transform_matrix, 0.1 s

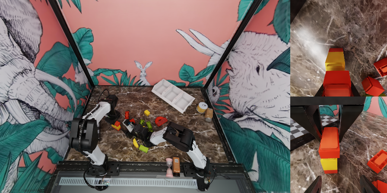R 266 199 63, 51 80 -31, 84 -54 1, 57. L 292 274 86, 2 1 -100, 87 -50 1, 31. Camera -113 53 894, 63 0 -77, 1 -100 1
right matrix: 0.162 0.842 0.514 0.266 0.268 -0.539 0.798 0.199 0.950 0.008 -0.314 0.063; gripper: 0.057
left matrix: 0.498 0.867 0.016 0.292 0.867 -0.498 0.013 0.274 0.019 0.007 -1.000 0.086; gripper: 0.031

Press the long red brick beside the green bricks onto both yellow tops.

right matrix: 0.140 0.856 0.498 0.260 0.238 -0.517 0.822 0.212 0.961 0.003 -0.276 0.063; gripper: 0.056
left matrix: 0.497 0.868 0.024 0.293 0.868 -0.497 0.005 0.275 0.017 0.018 -1.000 0.088; gripper: 0.000
